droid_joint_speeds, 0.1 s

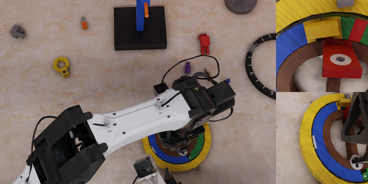R joints 95 96 47 -44 49 68, 108 -57 67, 76 1 -65, 30 -90 33, 30. L joints -63 136 113 -70 -1 -84, 211 -94 38, 0 4 -100, 37 -93 -3, 26. Camera -6 -1 845, 39 0 -92, 0 -100 0

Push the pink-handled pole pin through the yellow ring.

[0.00, 0.00, 0.00, 0.00, 0.00, 0.00, 0.67, 0.18, -0.46, -0.73, 0.17, -0.12, -0.12, 0.73]
